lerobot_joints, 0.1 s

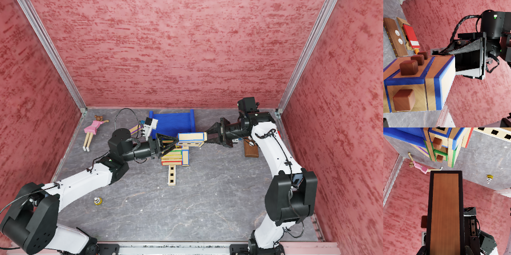R joints 7 97 89 -58 -55 96, 356 -123 250, 13 85 -52, -94 -5 -33, 31. L joints -28 84 48 31 45 -63, 316 3 261, 30 -95 -8, -35 -19 92, 95. Camera -126 -62 893, 64 0 -77, 0 -100 0
{"right_j1.pos": 7.0, "right_j2.pos": 97.3, "right_j3.pos": 89.5, "right_j4.pos": -57.6, "right_j5.pos": -55.4, "right_j6.pos": 96.4, "right_grip.pos": 32, "left_j1.pos": -27.7, "left_j2.pos": 84.4, "left_j3.pos": 47.8, "left_j4.pos": 31.1, "left_j5.pos": 44.6, "left_j6.pos": -63.2, "left_grip.pos": 99}

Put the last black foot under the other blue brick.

{"right_j1.pos": 7.1, "right_j2.pos": 97.3, "right_j3.pos": 89.8, "right_j4.pos": -59.1, "right_j5.pos": -56.8, "right_j6.pos": 95.8, "right_grip.pos": 0, "left_j1.pos": -26.9, "left_j2.pos": 85.2, "left_j3.pos": 46.5, "left_j4.pos": 31.0, "left_j5.pos": 40.5, "left_j6.pos": -64.0, "left_grip.pos": 100}
